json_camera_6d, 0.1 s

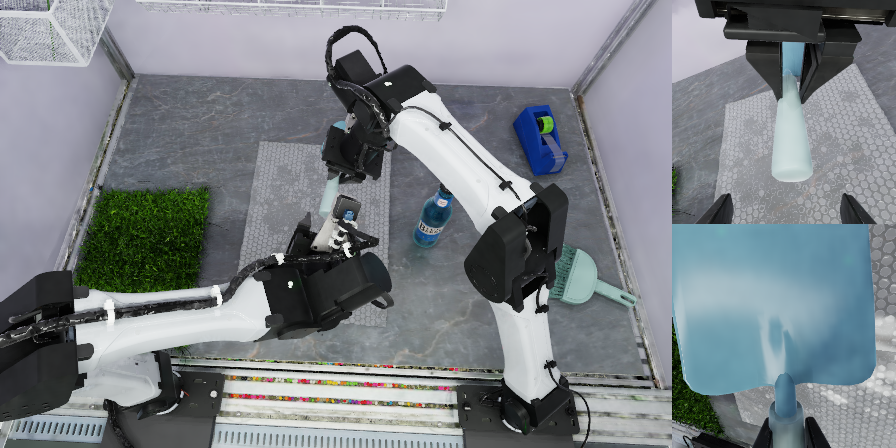R -1 -87 744, -37 36 86, 91 31 27, 19. L -19 2 681, 2 -63 77, 93 29 22, 60. Camera 790, 0 -43 -90
{"right": {"position": [-0.001, -0.087, 0.744], "rotation": [0.167, -0.882, 0.442, 0.913, 0.307, 0.269], "gripper": 0.019}, "left": {"position": [-0.019, 0.002, 0.681], "rotation": [0.364, -0.717, -0.594, 0.931, 0.293, 0.218], "gripper": 0.060}}

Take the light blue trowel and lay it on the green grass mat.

{"right": {"position": [-0.001, -0.088, 0.744], "rotation": [0.167, -0.882, 0.442, 0.913, 0.307, 0.269], "gripper": 0.000}, "left": {"position": [-0.015, -0.018, 0.712], "rotation": [0.368, -0.720, -0.589, 0.930, 0.289, 0.229], "gripper": 0.060}}
